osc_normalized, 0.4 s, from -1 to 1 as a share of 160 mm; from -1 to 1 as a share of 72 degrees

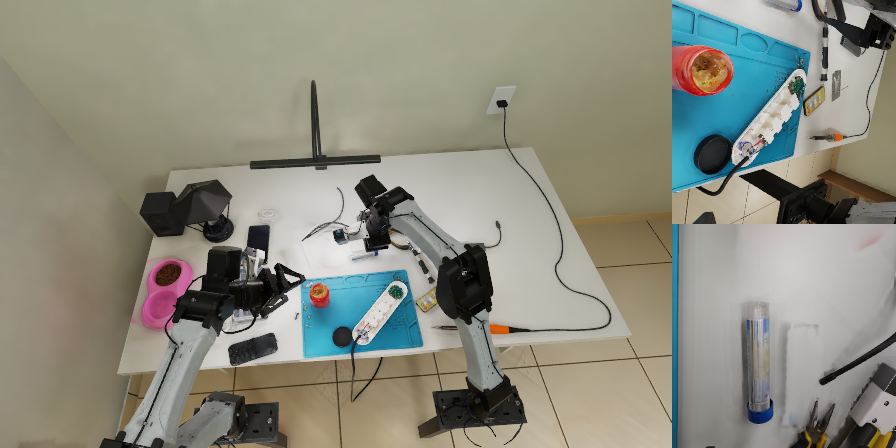R 440 -67 104, 20 18 -96, 96 17 23, 63. L 244 135 228, 32 -72 -61, 20 -58 79, 81. Camera -101 33 987, 56 -1 -83, -6 -100 -3

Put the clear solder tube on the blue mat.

[0.063, 0.073, -0.203, -0.051, 0.078, -0.010, 0.16, 0.000, 0.000, 0.000, 0.000, 0.000, 0.000, -0.73]
